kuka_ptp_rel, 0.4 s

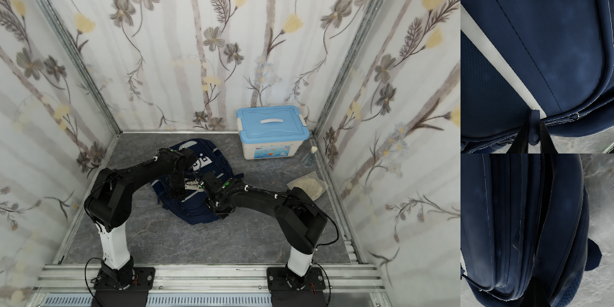R joints 51 101 67 -38 0 90, 239 -5 66, 19 25 -95, -60 -74 -31, 0. L joints -29 111 83 -68 1 49, 293 145 63, -10 5 -99, -97 -22 9, 13. Camera -134 -64 880, 63 -1 -77, 0 -100 1

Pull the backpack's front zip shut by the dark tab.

L: PTP_REL {A1 -1.96, A2 2.52, A3 3.40, A4 -1.26, A5 2.07, A6 -11.23}
L: GRIP(7.6)
